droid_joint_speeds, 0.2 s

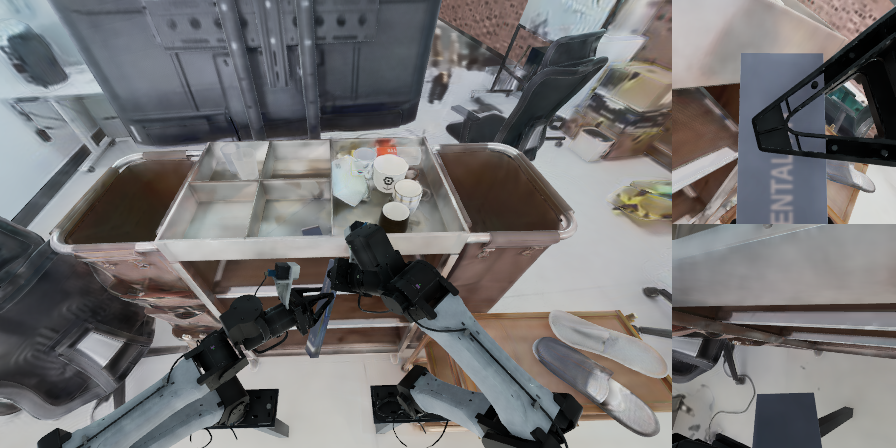R joints 39 61 76 -59 -6 43, 212 -35 423, 49 53 -69, 14 -83 -54, 15. L joints -48 37 28 3 11 -32, 178 -15 393, 51 -85 -10, -69 -48 54, 34. Camera -107 -41 958, 66 0 -75, -2 -100 -2

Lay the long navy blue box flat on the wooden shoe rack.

[0.00, 0.00, 0.00, 0.00, 0.00, 0.00, 1.00, -0.02, -0.01, 0.00, -0.02, -0.06, -0.04, 1.00]
